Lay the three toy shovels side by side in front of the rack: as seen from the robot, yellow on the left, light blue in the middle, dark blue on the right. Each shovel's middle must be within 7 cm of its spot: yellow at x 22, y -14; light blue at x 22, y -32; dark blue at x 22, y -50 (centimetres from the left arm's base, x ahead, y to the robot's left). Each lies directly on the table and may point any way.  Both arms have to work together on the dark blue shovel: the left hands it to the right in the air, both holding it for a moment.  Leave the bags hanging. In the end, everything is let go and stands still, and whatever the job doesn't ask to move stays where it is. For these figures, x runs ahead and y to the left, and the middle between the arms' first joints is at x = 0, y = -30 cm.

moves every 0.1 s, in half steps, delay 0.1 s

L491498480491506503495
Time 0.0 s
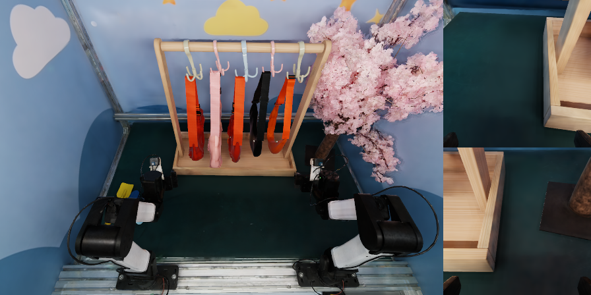C550 R595701382502546589600500498096 L436697381486544589599499516095

L482496461483512503495
L471494437473520506490
L470502418462526508493
L478522406452532509490
L485532401446536508493
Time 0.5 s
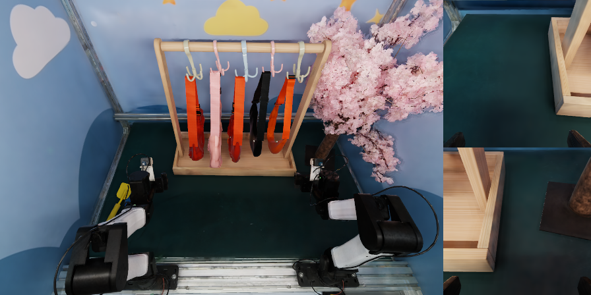C550 R595701382502546589600500498096 L428691372490550586599504510082

L487530401444538506489
L489520401446540506493
L491516399447540504490
L496514396449542502493
L496512394449542502489
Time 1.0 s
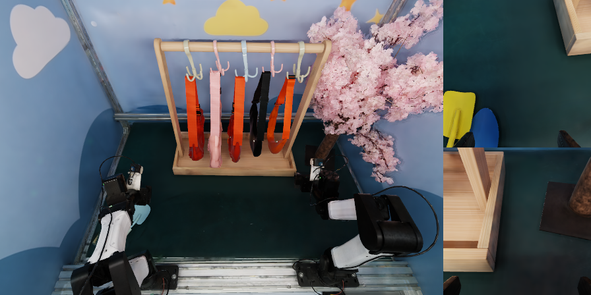C550 R595701382502546589600500498096 L418692354498574567599510491064

L496508392451542501492
L498504392451544501490
L498504392452544499493
L502502397454542497490
L504500406460538496493
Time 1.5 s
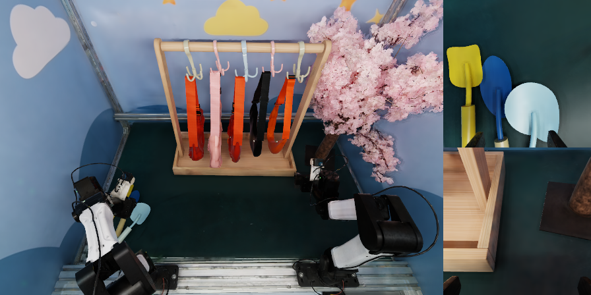C550 R595701382502546589600500498096 L412691339504588547596510473049

L509498418466534497500
L509498431470528497492
L509498441472524496492
L506498448476518496500
L505496454481514495500
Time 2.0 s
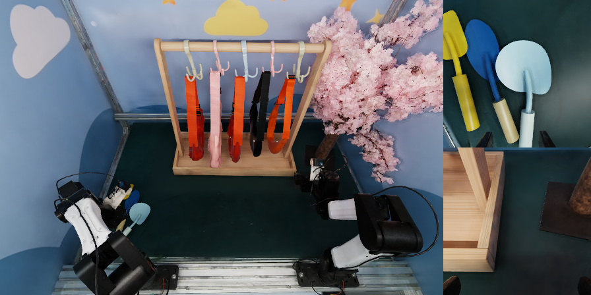C550 R595701382502546589600500498096 L409691328508594532590507458038

L506496460483512495500
L507494465484510496500
L507494467484510496500
L507494467484508496500
L507494471487506494500
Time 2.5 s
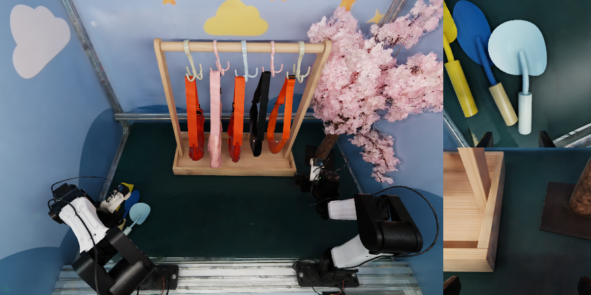C550 R595701382502546589600500498096 L408691324507596526588506453038

L510494477489506492500
L513496482491504493500
L514496486493502493500
L514494486493502493500
L514494486495502491500
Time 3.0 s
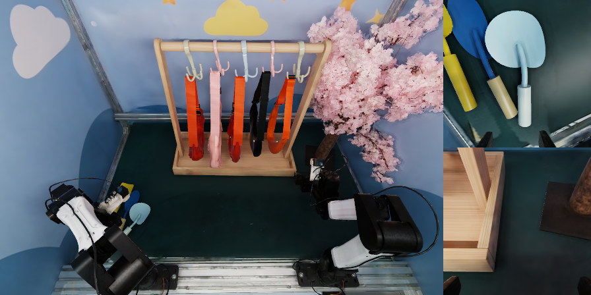C550 R595701382502546589600500498096 L408691323508597524587505452038

L514496488495502493500
L509498491497500493500
L509500495
L504500499
L500498502
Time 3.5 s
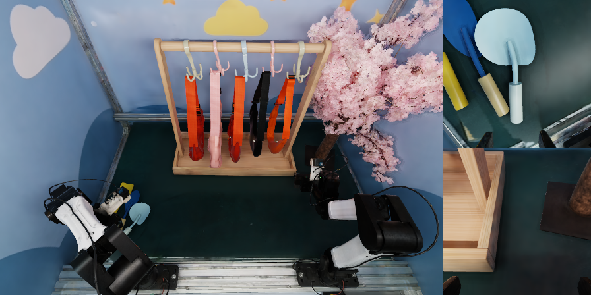C550 R595701382502546589600500498096 L409690321511597521587501451038

hold
hold
hold
hold
L503522505
L503544507
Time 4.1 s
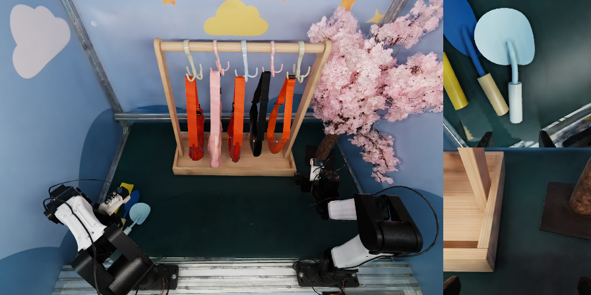C550 R595701382502546589600500498096 L409690321511597522587501451038

L507572509500498500500
L506588511
L503586517
L497564518503496505500
L494554515505496507500
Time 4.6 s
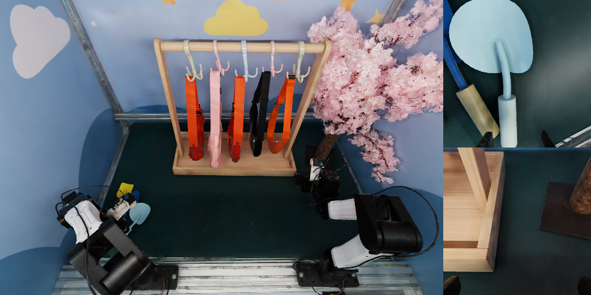C550 R595701382502546589600500498096 L412704322514597520587498451038

L492546513505496507500
L497546508
L499542506
L499534506
L501530504
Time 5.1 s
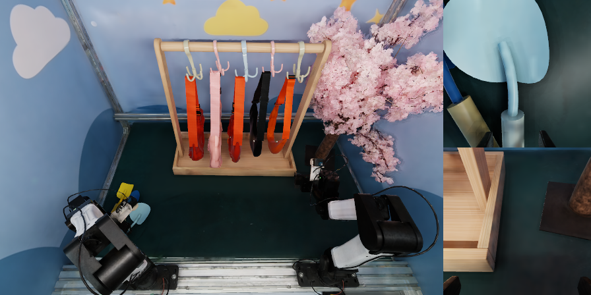C550 R595701382502546589600500498096 L410711323511597522588501453038

L504528503
L504530501
L506530501
L506526501
L504520501
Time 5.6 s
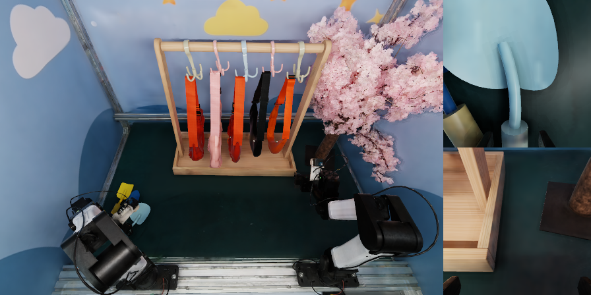C550 R595701382502546589600500498096 L411715323512597523588501452038

L502516500
L500514500
L500514498
L500514498
L500512498
L500510498
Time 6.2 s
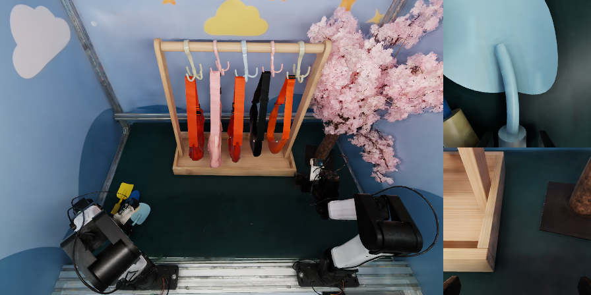C550 R595701382502546589600500498096 L411716323512597523588501453038

L498506498
L496504497
L496504497
L499504496
L499504496
L499504496
L499502496
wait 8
L500502498498500500462
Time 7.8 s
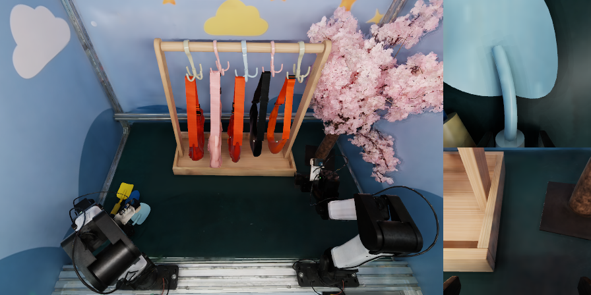C550 R595701382502546589600500498096 L411716323511597523588501453029

L500502498498500500462
L504498501500500498480
L504498501500500498480
L504498501500500498480
L504480501
L504462501
L513438506
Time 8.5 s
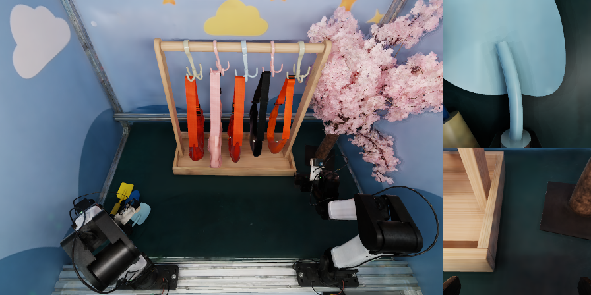C550 R595701382502546589600500498096 L410715323510597521588501453020

L520418513
L525418522
L529428519505500495490
L527452508503498492490
L519468505503498492490
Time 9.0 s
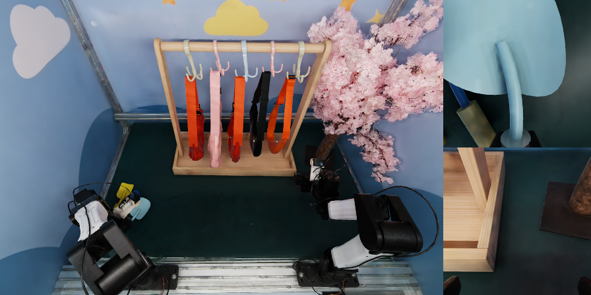C550 R595701382502546589600500498096 L413706325508598520588502452020

L513474506505498495490
L506476511507500497490
L504476513506500499490
L504476515508502499490
L504478513508502499490
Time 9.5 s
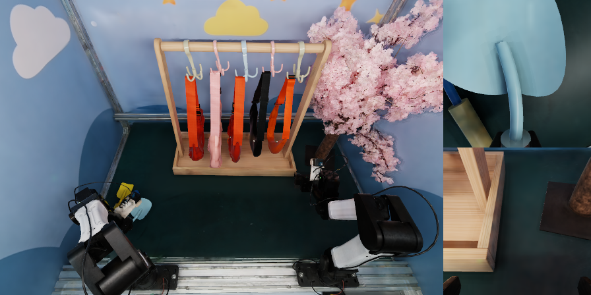C550 R595701382502546589600500498096 L414704325509598520588501453020

L505486509506500499490
L505492507
L505498505
L501498504
hold
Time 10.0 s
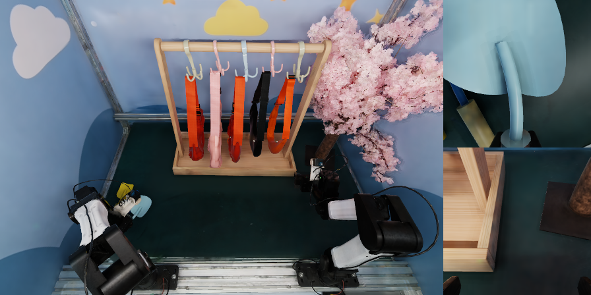C550 R595701382502546589600500498096 L414703325510597522588501453020

hold
hold
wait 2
L519500505500504500490
L541498508
L567498512500508500490
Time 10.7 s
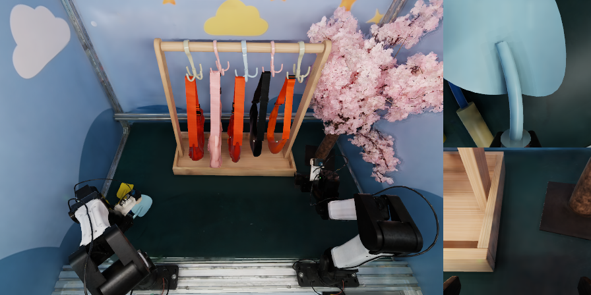C550 R595701382502546589600500498096 L418701328510597523586503450020

L580502508498506500490
L585510501494502497490
L584514495492498497490
L580514494492496499490
L576514495494494501490
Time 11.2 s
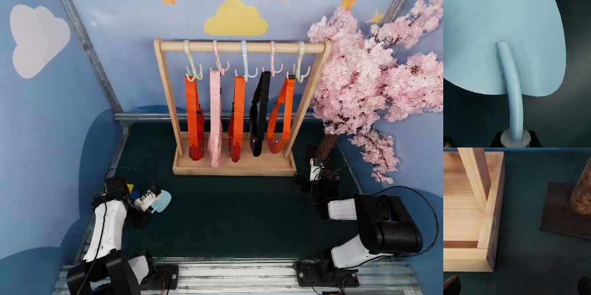C550 R595701382502546589600500498096 L436700331515596523581501441020

L573514499495492503490
L570516503495490505490
L566516506497490506490
L565516510499490506490
L565516512501488506490
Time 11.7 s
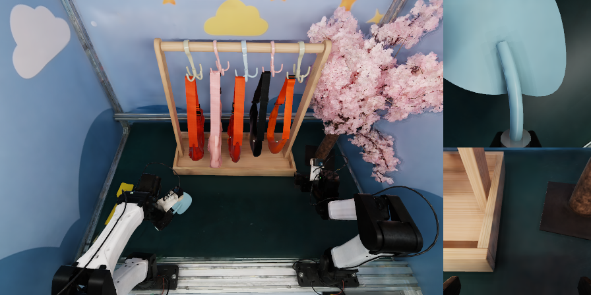C550 R595701382502546589600500498096 L455701330517597518577498436020

L567514514503490507490
L568510519505490507490
L571508525507490505490
L572502531510490504490
L576502534512490502490
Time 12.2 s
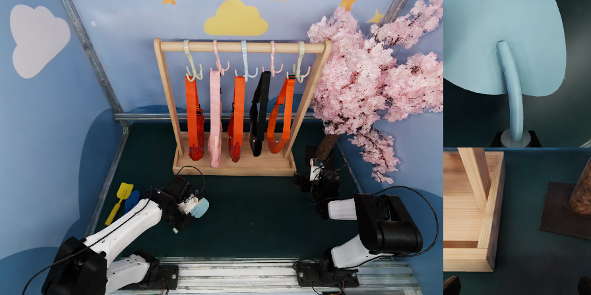C550 R595701382502546589600500498096 L471704328515598513574497433020

L578502532512492502490
L578502530512494502490
L581502529512494502490
L583502529512494502490
L583504529512494502490
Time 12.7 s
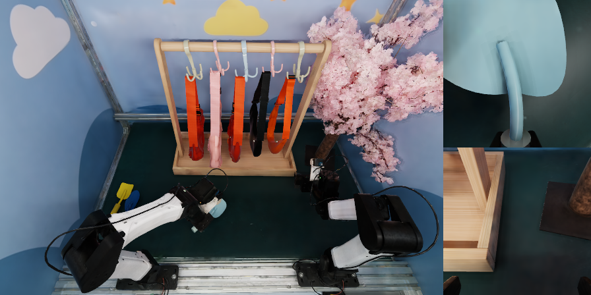C550 R595701382502546589600500498096 L490705329515598513573497431020

L583504529512496502490
L583506529512496500490
L581506527512498500490
L573514525512498502490
L561520524512498502490
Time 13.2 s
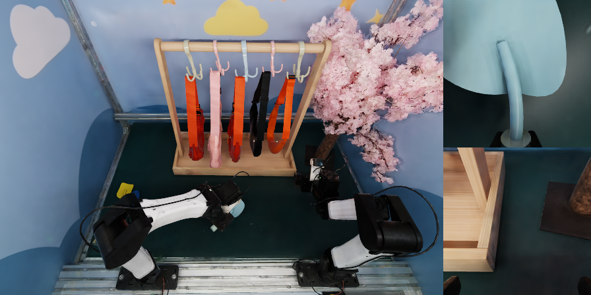C550 R595701382502546589600500498096 L506706330516598513571497429021

L543520523510496502490
L525528522510496502490
L515530523510496502490
L511532522512496502490
L509530520512498502490
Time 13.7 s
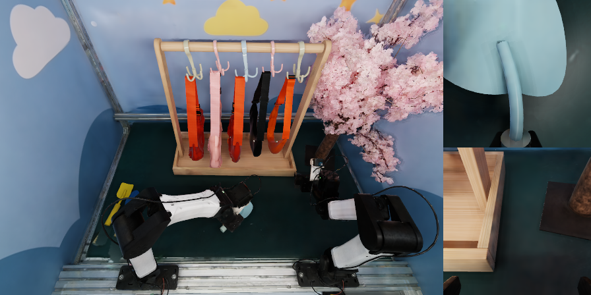C550 R595701382502546589600500498096 L513711331517598513571497430021

L503528519512498502490
L498530516510498504490
L492534513509498505490
L488536512507498507490
L486536510507498507490
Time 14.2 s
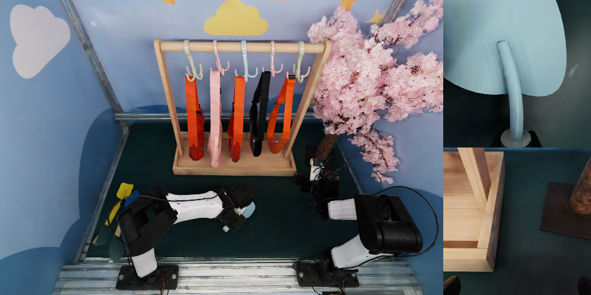C550 R595701382502546589600500498096 L515714332518597514571497429021

L488528510507498505490
L486524510507498505490
L486520510507498505490
L486518510507498505490
L486518510507498507522
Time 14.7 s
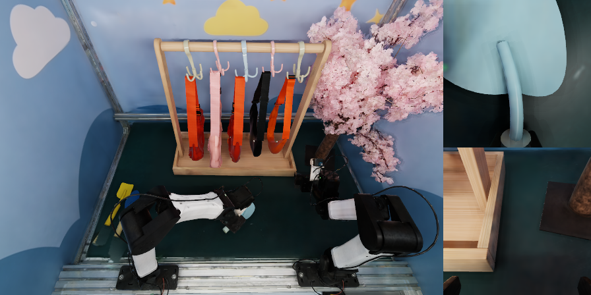C550 R595701382502546589600500498096 L515715332518597514571497429021

L486518510507498507522
L487516508507498507519
L489512506505498505500
L493506503
L494506501
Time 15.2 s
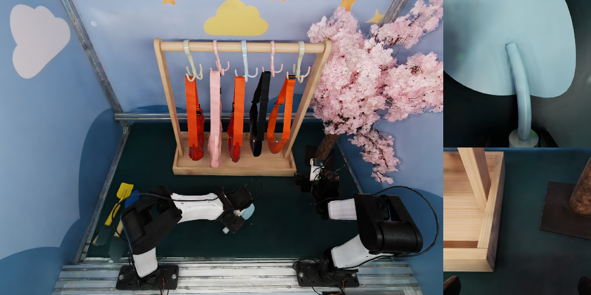C550 R595701382502546589600500498096 L514716334516597518571501430041

L494504497
L494504497
L495504495
L495504495
L495504495
L495504495
L496504497
L496504497
L496504497
L498504498
L498504498
L498504498
L496504497
L498504498
L498504498
L498504498
L498482498
L498460498
L484438498498498502500
L474416500
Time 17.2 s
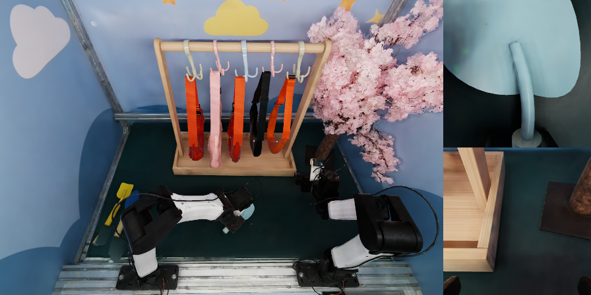C550 R595701382502546589600500498096 L511716332513598517572503430041

L458414508501494494500
L445426516504490490500
L431448514503490492500
L420468504499492496500
L420472504499494496500
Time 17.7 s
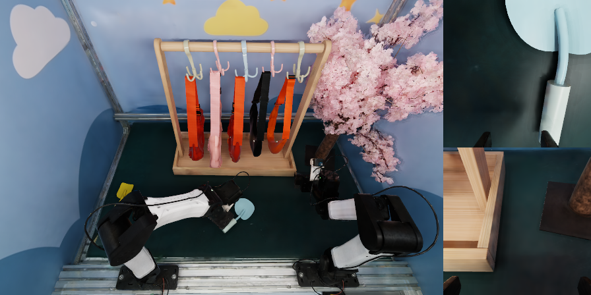C550 R595701382502546589600500498096 L498708333510598517577503437042

L426470507501494492500
L428468507503494492500
L430468507503496492500
L430470507503496492500
L428472507501496492500
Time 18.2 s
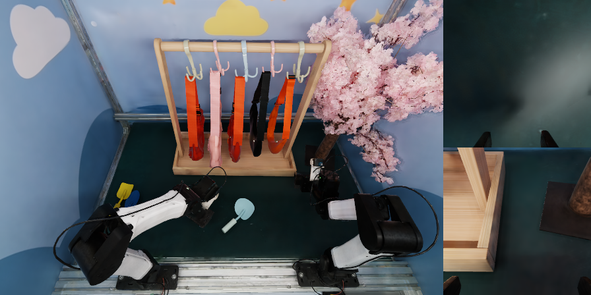C550 R595701382502546589600500498096 L477706334508598517584503445042

L426472505501498494500
L429472503503498494500
L429474503503500494500
L427476503503500494500
L428476505503500494500
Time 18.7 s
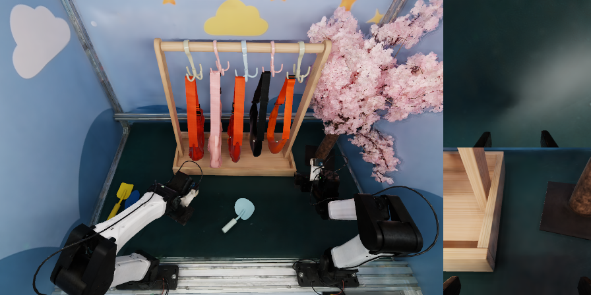C550 R595701382502546589600500498096 L459704335506598517589503454042

L429476503503502494500
L429476503503502494500
L428478505505502495500
L428478505505504495500
L428476507507504495500
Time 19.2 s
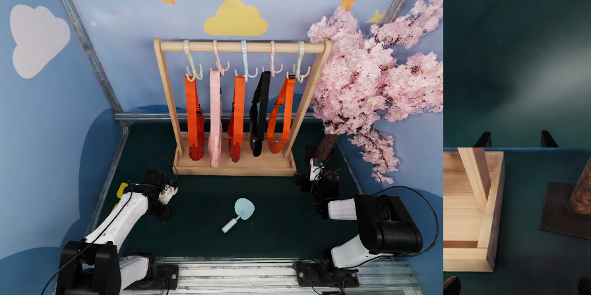C550 R595701382502546589600500498096 L441704335504599515593502463042

L430476509507504495500
L429474513507504495500
L426472521509504497500
L425468525510504498500
L423468527512504500500
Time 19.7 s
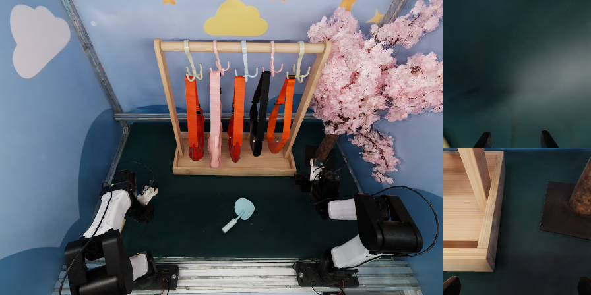C550 R595701382502546589600500498096 L426704333504599512595500469042

L421470526512504500500
L419470526512502500500
L417470526512502500500
L415470525512500500500
L419470526512500502500
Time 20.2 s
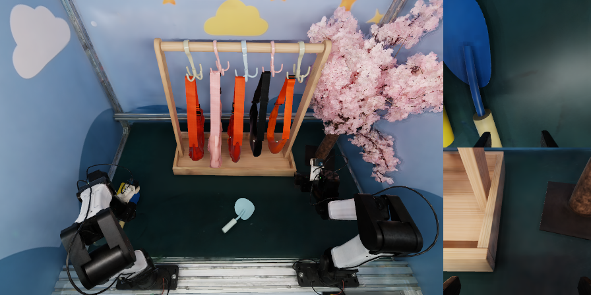C550 R595701382502546589600500498096 L408704334503599511597499476042

L444472524512504502500
L452472523512504502500
L456472522512502502500
L452472523512500502500
L456472522512500502500
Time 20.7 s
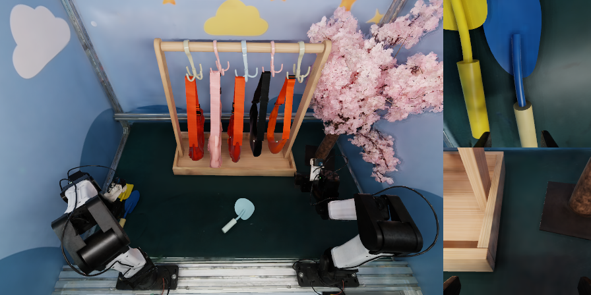C550 R595701382502546589600500498096 L398703334503599511598500478042

L468474521512502502500
L473474520510502502500
L475474520510502502500
L473472520510502502500
L471474518510502502500
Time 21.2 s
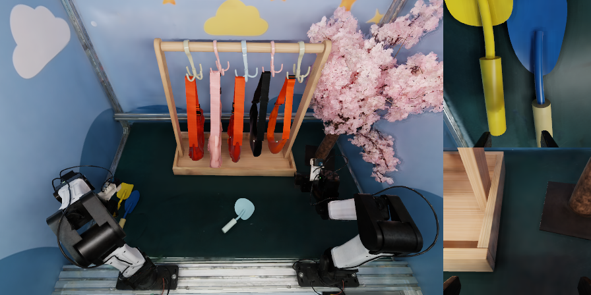C550 R595701382502546589600500498096 L394703335503599511598500480042

L473474516510500502500
L475474516510502502500
L481474517510502502500
L485474518512502502500
L489474517510502502500
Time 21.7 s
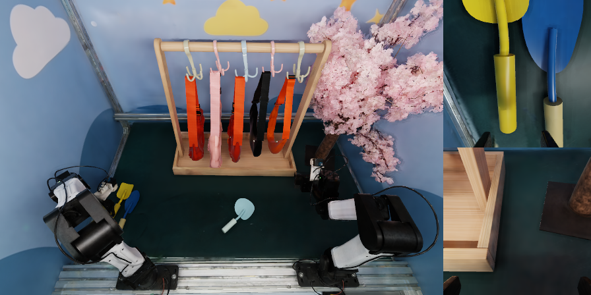C550 R595701382502546589600500498096 L391703335503599511598500480042

L489474517510502502500
L489474517512502502500
L489474517512502502500
L492478515510502502500
L496482512508502501500
L501488506
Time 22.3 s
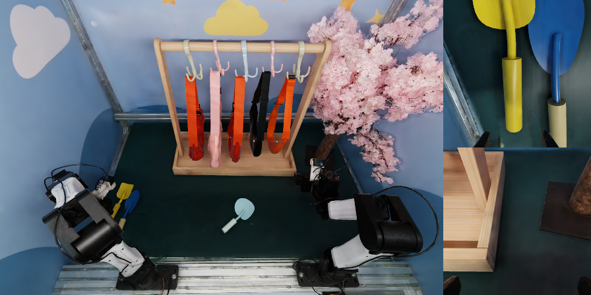C550 R595701382502546589600500498096 L390701337502599515598501480042

L502492502
L500494500
L500494500
L498498500
hold
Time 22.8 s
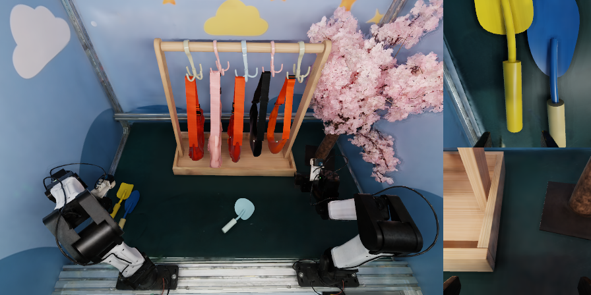C550 R595701382502546589600500498096 L390700337502599516598501479042

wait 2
L498518510
L497536520
L496554524498498500500
L501568522
L503570519496496497500
L502550512
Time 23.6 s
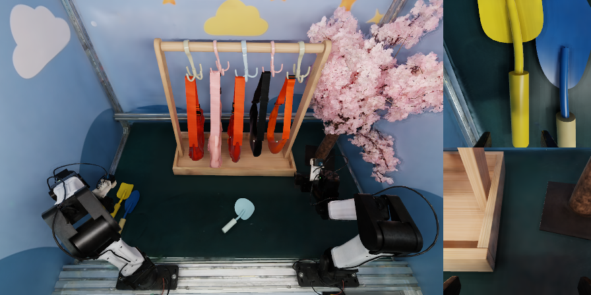C550 R595701382502546589600500498096 L389707341502599516598501480042

L501542508
L503540505
L506544501
L508546499
L508542499
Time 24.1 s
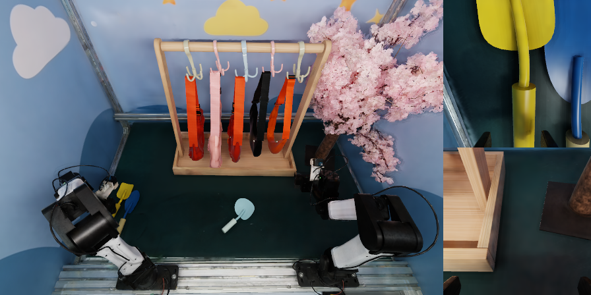C550 R595701382502546589600500498096 L388710342501598518598503481042

L508542499
L509542497
L509538497
L509532497
L509526497
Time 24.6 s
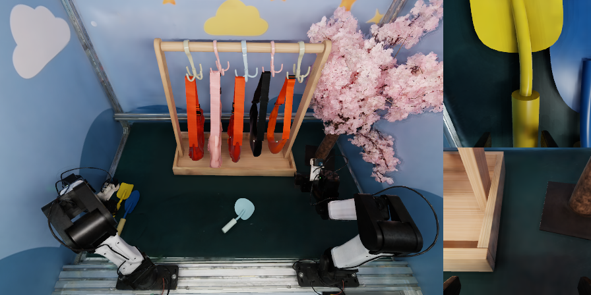C550 R595701382502546589600500498096 L388714342501598518598503481042

L509524495494500497500
L511524494494500497500
L511524494494500497500
L511520494494498497500
L505510497
